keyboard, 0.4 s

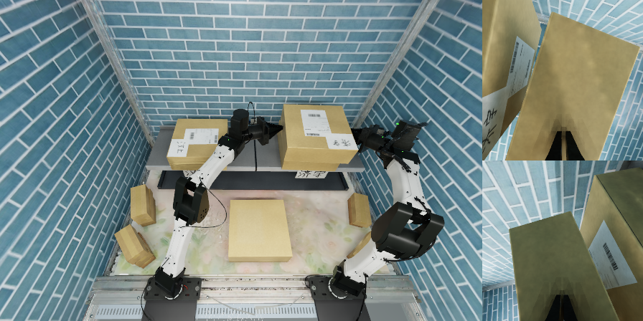R 434 517 593, -57 20 80, 1 97 -24, 2. L 167 525 614, 95 3 30, -6 -96 27, 3. Camera 881, 1 77 64, 100 -2 0

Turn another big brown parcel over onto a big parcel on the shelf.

R> d6 f22 w37 i4 q5 l7 L> d11 f18 w20 i3 q4
